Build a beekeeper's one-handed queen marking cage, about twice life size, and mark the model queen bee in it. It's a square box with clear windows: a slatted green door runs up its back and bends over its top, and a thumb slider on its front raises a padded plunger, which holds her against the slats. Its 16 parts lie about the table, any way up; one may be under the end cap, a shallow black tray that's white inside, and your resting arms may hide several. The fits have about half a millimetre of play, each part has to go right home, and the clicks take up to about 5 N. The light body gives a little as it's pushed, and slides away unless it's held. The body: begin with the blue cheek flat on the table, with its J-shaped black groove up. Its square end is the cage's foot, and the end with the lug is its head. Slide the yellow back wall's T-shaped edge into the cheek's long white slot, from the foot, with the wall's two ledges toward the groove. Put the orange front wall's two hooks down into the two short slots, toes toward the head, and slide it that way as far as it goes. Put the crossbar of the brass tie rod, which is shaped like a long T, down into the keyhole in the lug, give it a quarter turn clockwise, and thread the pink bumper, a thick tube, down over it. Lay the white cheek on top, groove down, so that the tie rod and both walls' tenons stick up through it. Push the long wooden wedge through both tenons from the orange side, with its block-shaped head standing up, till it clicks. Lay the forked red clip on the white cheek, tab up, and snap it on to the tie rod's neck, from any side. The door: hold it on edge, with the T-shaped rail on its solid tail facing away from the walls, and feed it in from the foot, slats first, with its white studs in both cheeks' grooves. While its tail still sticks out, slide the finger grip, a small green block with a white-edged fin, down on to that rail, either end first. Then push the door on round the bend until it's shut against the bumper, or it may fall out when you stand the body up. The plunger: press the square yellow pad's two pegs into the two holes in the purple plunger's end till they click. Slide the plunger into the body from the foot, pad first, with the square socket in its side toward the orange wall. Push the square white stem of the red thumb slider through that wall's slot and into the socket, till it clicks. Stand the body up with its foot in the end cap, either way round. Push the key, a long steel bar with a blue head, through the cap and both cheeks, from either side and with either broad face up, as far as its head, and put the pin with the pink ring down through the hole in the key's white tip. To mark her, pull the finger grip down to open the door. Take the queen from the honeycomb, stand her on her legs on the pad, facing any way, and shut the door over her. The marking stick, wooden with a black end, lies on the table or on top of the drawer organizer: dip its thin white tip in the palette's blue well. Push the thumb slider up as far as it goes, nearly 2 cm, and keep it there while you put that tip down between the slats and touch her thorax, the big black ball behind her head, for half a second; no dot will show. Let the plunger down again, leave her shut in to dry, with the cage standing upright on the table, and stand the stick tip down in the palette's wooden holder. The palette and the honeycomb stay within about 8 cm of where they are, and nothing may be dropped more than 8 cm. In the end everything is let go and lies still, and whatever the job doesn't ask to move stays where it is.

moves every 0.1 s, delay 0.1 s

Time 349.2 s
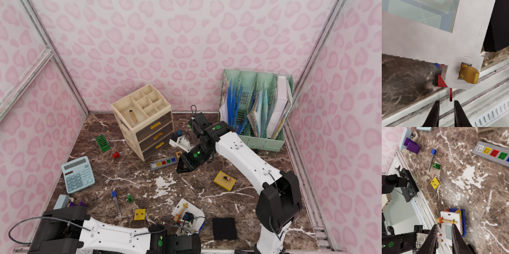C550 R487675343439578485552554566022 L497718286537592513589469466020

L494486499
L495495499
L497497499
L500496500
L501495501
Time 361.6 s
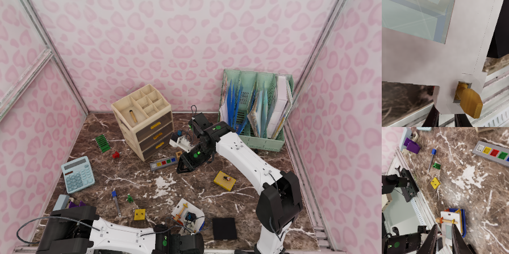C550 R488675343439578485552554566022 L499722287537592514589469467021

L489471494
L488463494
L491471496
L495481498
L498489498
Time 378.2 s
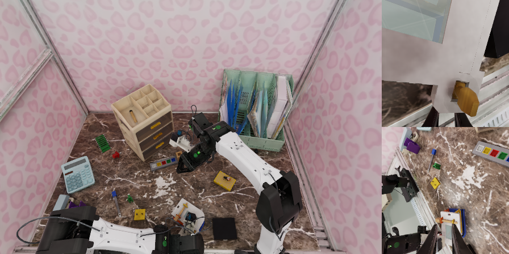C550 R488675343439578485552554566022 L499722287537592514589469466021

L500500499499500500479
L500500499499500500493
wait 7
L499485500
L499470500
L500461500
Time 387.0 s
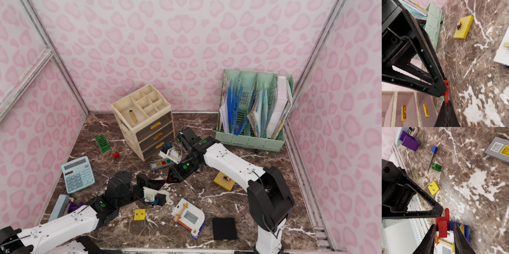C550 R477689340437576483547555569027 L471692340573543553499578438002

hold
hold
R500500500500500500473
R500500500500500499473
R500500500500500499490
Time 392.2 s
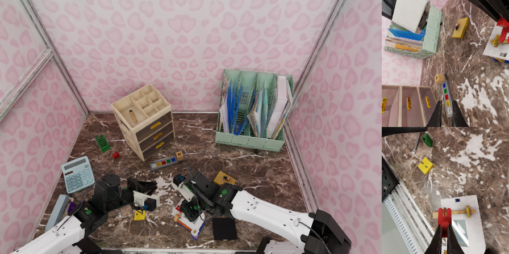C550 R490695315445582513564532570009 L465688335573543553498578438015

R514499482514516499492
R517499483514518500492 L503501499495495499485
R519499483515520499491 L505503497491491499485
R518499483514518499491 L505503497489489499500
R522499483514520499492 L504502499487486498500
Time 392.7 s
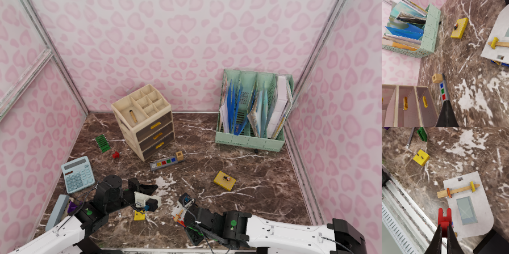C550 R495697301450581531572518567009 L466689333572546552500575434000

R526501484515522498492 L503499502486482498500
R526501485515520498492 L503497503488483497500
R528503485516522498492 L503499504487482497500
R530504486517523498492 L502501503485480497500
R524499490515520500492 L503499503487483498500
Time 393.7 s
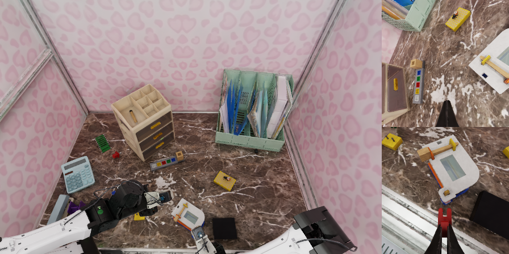C550 R507707288470574560588498547009 L471693329556564553527547416000

R497494505505502504492 L503503498481475498500
R499494506505502502492 L503503498481475498500
R500494506505501502492 L503505497481475498500
R501495505504501501492 L503505496481476498500
R501497503 L503505496481476498500
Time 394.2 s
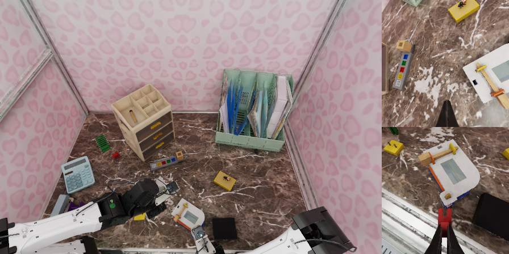C550 R505707288469572562589500545009 L474695327544576549549525417000

R501498502 L503504495481476498500
R502499501 L504504494481477499500
L505505492481478499500
L505506491480478499500
L505506490480478499500
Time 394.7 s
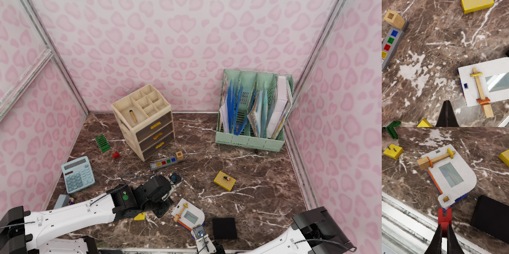C550 R506706289469570564590499544009 L477697326534585540570505429000

L505506491480478499500
L505506490480478499500
L505506490480479499500
L505506489479479499500
L506506489479479499500
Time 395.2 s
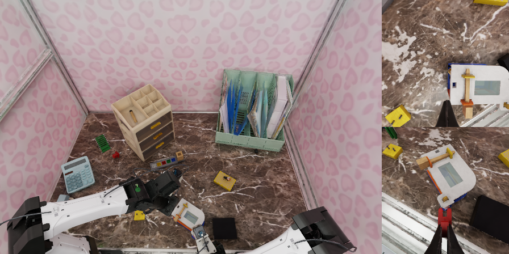C550 R506706289469570564590499544009 L480699322528593525585488449000

L505506490479478499500
L505506490479478500500
L505506490479479500500
L506506490479479500500
L503508492484483501500
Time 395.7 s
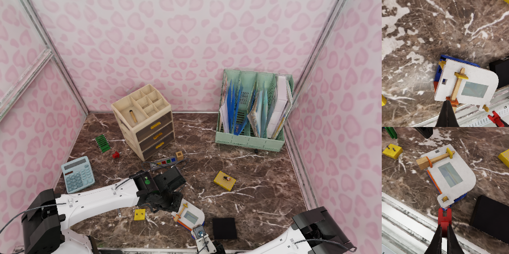C550 R506706289469570564590499544009 L483701320527596509594476475000

L501508493488488502500
L499509495492492502500
L499510497494494502500
L499511498495495502500
L499512499496496503500
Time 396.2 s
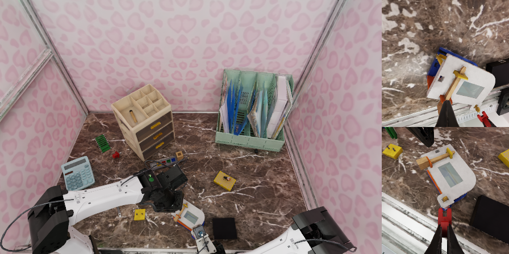C550 R506706289469570564590499544009 L485703318528596500596472490000

L497512499497497503500
L496509499498497504500
L496508500498498504500
L496507500498498503500
L496506500498499503500
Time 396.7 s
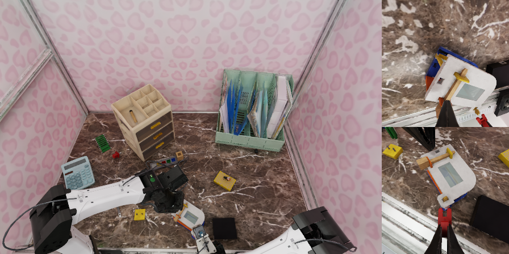C550 R506706289469570564590499544009 L485705317528596499596472493000

L497505500499499503500
L497503499
L498502499
L498500499
hold
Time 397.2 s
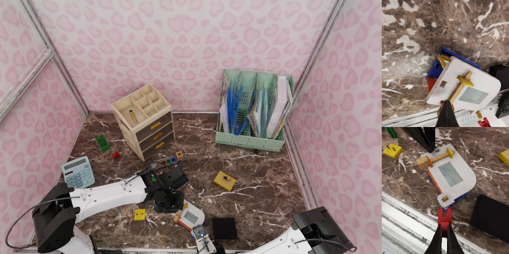C550 R506706289469571564590499544009 L485706318527596498596473494000

hold
hold
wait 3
R499501502 L500503501
R498503504 L500508502
R497504505 L499512502
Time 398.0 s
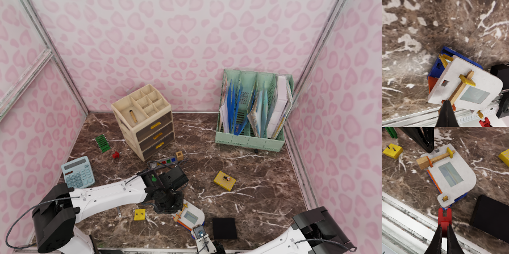C550 R506706289469571564590500544009 L484706317526597497596474495000

R498506507500499500492 L498516502
R500506506 L493518497499501503500
R502506504 L489518493498501505500
R502505502 L491513495498501504500
R502505501 L487516492497501506500
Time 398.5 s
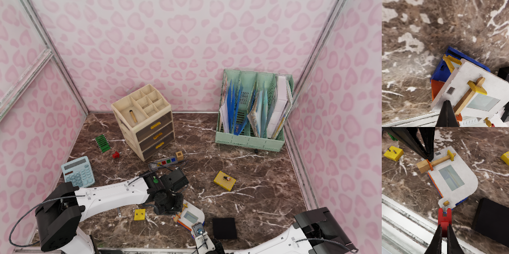C550 R505706291468571563590501544009 L484710317524597496597476495000

R503505502 L484519490496501508500
R504505502 L482521488495502509500
R503504502 L482521489495501509500
R502503501 L480523487495501510500
L478525486494501511500
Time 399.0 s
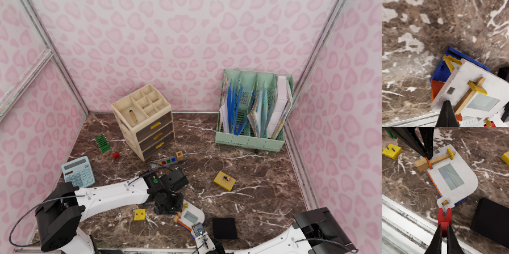C550 R505707291468571563589500545009 L484710317524597496597476495000

L476527485493501512500
L474528484493501513500
L472530482492501514500
L471531482492501514500
L471531482492501514500
L471531482492501514500
L471531482492501514500
L471531482492501514500
L471531482492501514500
L471531482492501514500
L471531482492501514500
L471531482492501514500
R499501501 L471530482492501514500
R499502502 L471530482492501514500
R498502504 L471531482492501514500
R497501505 L471531482492501514500
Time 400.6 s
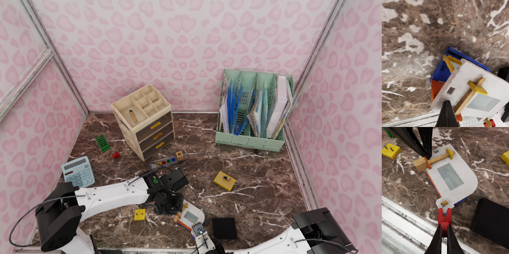C550 R505708292469571563589500545009 L484710317524597496597476495000

R496501505 L471531482492501514500
R496501505 L471531482492501514500
R497501502 L471530482492501514500
R498501500 L471530482492501514500
R500501499 L471531482492501514500
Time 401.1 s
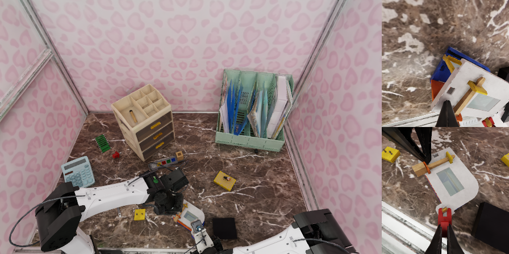C550 R504708294469570564590500544009 L484710317524597496597476495000

L471531482492501514500
L471531482492501514500
L471530482492501514500
L471531482492501514500
L471531482492501514500
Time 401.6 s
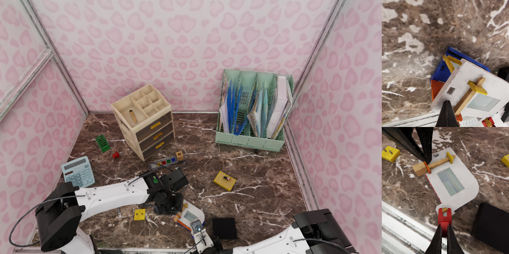C550 R504708294469570564589499545009 L484710317524597496597476495000

R499500502 L471531482492501514500
R497499504 L471531482492501514500
R497499505499499501492 L471530482492501514500
R498498505501500501492 L471531482492501514500
R498496506503501502492 L471531482492501514500
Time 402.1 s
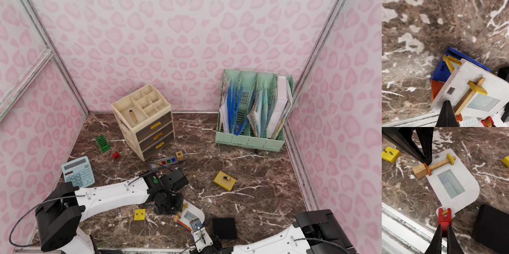C550 R504708295468570563589500545009 L484710317524597496597476495000

R498496505503501501492 L471531482492501514500
R499496505502501501492 L471530482492501514500
R499496504 L471530482492501514500
R499496503 L471531482492501514500
R499496503502501502492 L471531482492501514500
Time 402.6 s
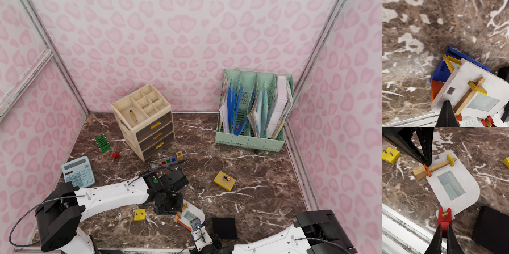C550 R503708295468570563589500546009 L484710317524597496597476495000

R499496504502501502492 L471531482492501514500
R499496503 L471530482492501514500
R499496503 L471530482492501514500
R499496503 L471531482492501514500
R499496503 L471531482492501515500
R499496503 L471531482492501515500
R499497503 L471531482492501515500
R499497503 L471531482492501514500
R499497503 L471531482492501514500
R499497502 L471531481492501514500
R500500499500500500492 L471531481492501514500
R501503496499499499492 L471530481492501514500
R501503496499499499524 L471530482492501514500
R501502496499499499524 L471530482492501514500
R501503496499498498518 L471530482492501514500
R501505494497498498500 L471531482492501515500
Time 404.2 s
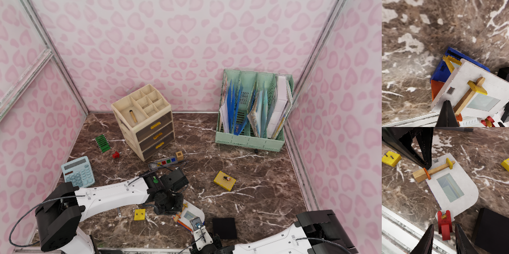C550 R503707296467568565589500545032 L484710317524597497597476495000

R501506493496498497500 L471531481492501515500
R502507492496498497500 L471531482492501514500
R502507492496498497500 L476525485493501512500
R502506493496498497500 L481519489495500509500
R502506495496498497500 L486514493496500507500
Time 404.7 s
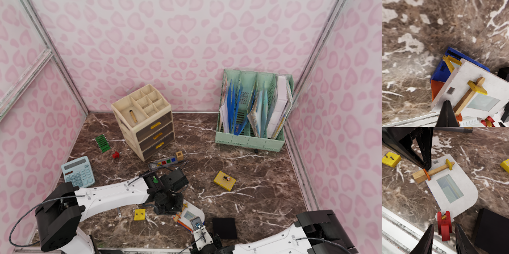C550 R503707296467569565589500545032 L484710317524597497597476495000

R501504496497499498500 L490510495497500505500
R500503497 L491509496498500504500
L494506497499500503500
L497503498499500502500
L499501500500500501500
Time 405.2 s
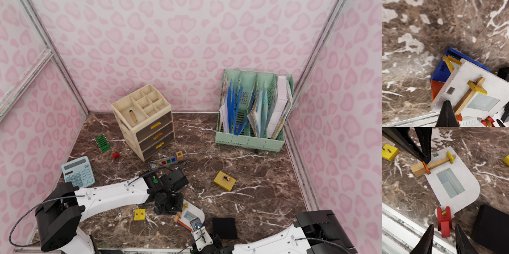C550 R504709295469572562589499546032 L484710317524597497597476495000

R499498500 L500499501500500500500
R499498500 L502498502501500499500
R499498500 L502495502
R499498500 L502492501
R499498500 L501491502
R499498500 L501493502
R499498500 L501495501
R499498500 L501495501
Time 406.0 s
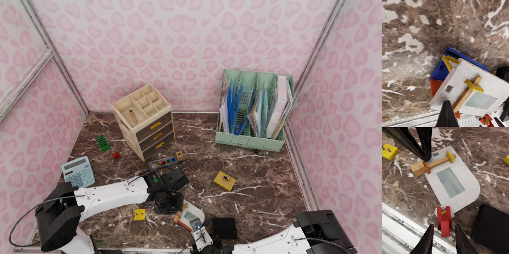C550 R504709295469572562589499546032 L484709317524597496597476495000

R499498500 L501495501
R498498500 L501495502
R499498501 L501495501
R499499501 L501496501
L501497501
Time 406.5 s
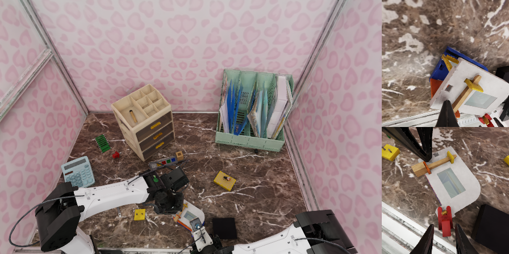C550 R504708295468572562589499546032 L484709317524597497597476495000

L501497501
L501497501
L501497501
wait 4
R502496496 L498486500
R504491493 L497471500
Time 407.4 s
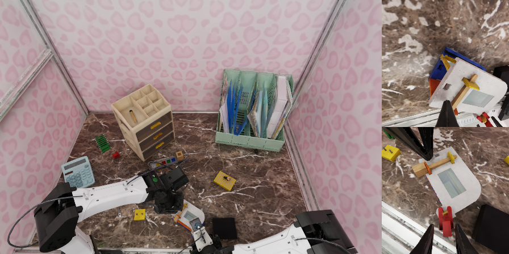C550 R504708295468571562589500546032 L484708317524597497597475495000

R506489492 L496465500
R507488491 L482469504
R510489492 L467480506498500503500
R511490492 L458487507497500504500
R510487496 L457488507497502503500
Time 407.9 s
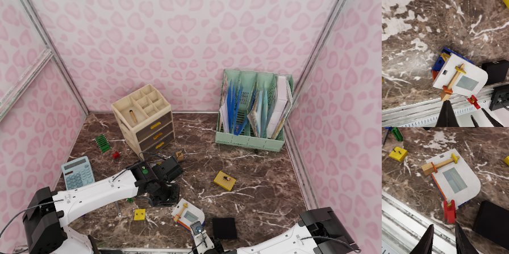C550 R504704291466571561588502547032 L480695321527596500596473496000

R509483500 L458487506497504502500
R508481502502501498500 L458488506497504502500
R505474509503500498500 L458488505496505502519
R503470516504499497500 L460487505497505501519
R501466522504498496500 L461485506497506500514
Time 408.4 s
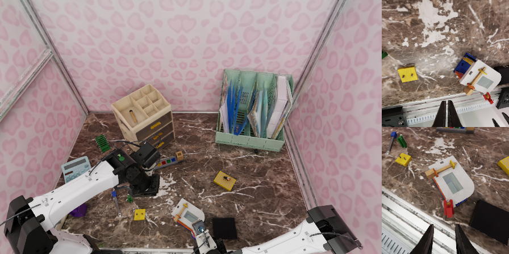C550 R505696290465571561588503547032 L463689327524597501597476499012

R500473524507495495500 L462485506497506500500
R500482521509491493500 L462486506497507499500
R499489518511488492500 L463487505497507499500
R496493518512487493490 L464490508499510499500
R495497518514485493490 L465493511500512499500
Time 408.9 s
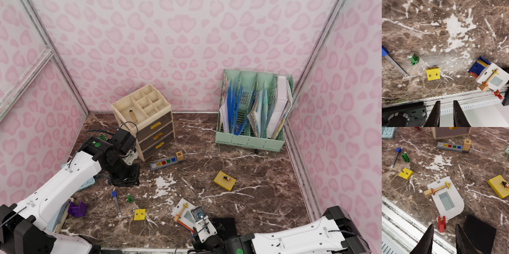C550 R504686299463567565586499551030 L446682334523597501597477498018

R495501517514486493495 L469496513501513499500
R493500516514485494500 L471502517502516499500
R490498516514485495500 L473507522502519500500
R490498515513485496500 L474510524503519500500
R488498514513484496500 L474511527504520499500
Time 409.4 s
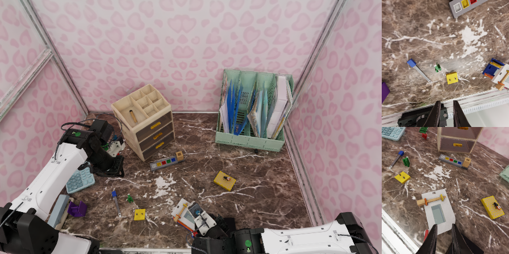C550 R504685306457558569577484561023 L431680342522598504597479486018

R487498513512483496500 L473511529506521499500
R486498512512482496500 L474510531507521499500
R485497511512482497500 L474511532508521499500
R483497511512481497500 L474512534508521498500
R483497510511481498500 L475512534508520498500
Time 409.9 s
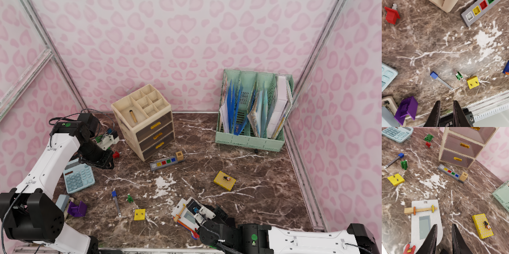C550 R503684314451550571567469568023 L419682352520598506592483466018

R483496510512480498500 L475515536508520498500
R482495509512479498500 L477517536508519498500
R482494508512479499500 L477519535508518497500
R481493507513479499500 L478521536507517497500
R482494506513479499500 L478524536507516497500
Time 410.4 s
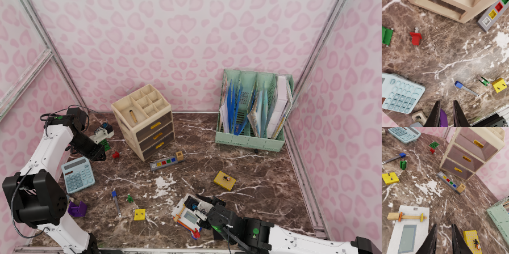C550 R502683321443544570554456572023 L407687364521597510584488448018

R482494506513479499500 L479525537507515497500
R482494506513479500500 L479526536507515497500
R482495505513479500500 L478526537507514497500
R483496504513479499500 L478527537508514496500
R484495503514478499500 L478528536507514496500
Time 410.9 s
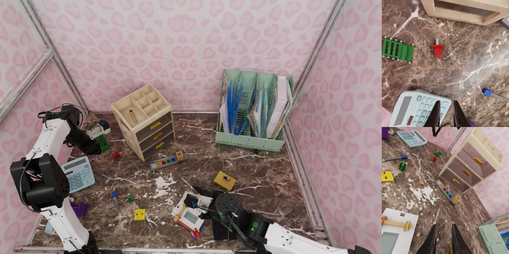C550 R500682327434537566540443572023 L396694377521597514575492435018

R485495502514478500500 L478529535507514496500
R485495501514478500500 L479529535507514496500
R485496499514478500500 L480529534507514496500
R486496498514478500500 L480529534506514496500
R487496497514479500500 L480529533506513496500
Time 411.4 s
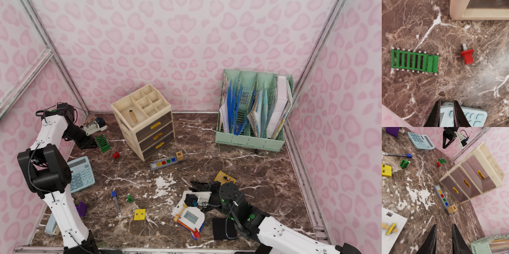C550 R498682332425532558525432569023 L386702391523596518565499424018

R489496494511483501500 L488524521504510495500
R489497494512482500500 L501529510501507494500
R490498495512482500500 L511532505499506494500
R492501497512482499500 L514535507499505494500
R492499494509485501500 L512534505498503494500
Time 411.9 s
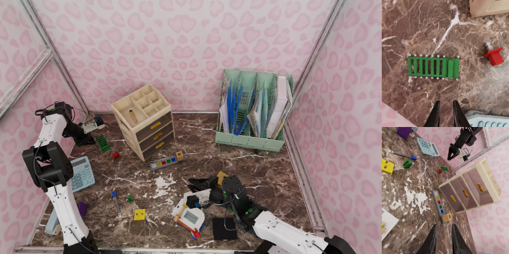C550 R497683334418528550512423563023 L380707399523595522559504419018

R492497494512482501500 L512529502498503494500
R491497495515479500500 L511522501498502494500
R492500497518477498500 L510519500499502494500
R491498496520474498500 L510518500498502494500
R490492495522473499500 L510518499498502494500
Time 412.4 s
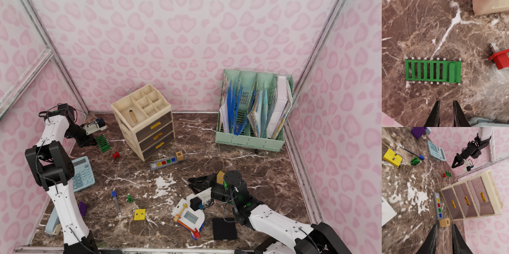C550 R496686336413528540498416554023 L381711399524595521558504419018

R490491496522472500500 L509516499498502495500
R490494494522472499500 L507511499499501496500
R492497494521472499500 L504505500
R493500493521472498500
R495503492519473498500
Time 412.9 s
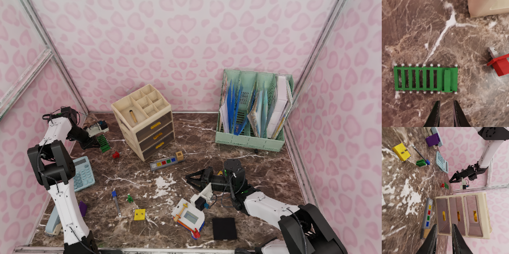C550 R494686339406525523483406529023 L383715399529594520557500418018

R496504489513479499500
R498504487507485500500
R499503487502489501500
R499502490499492501500
R499501492498493502500
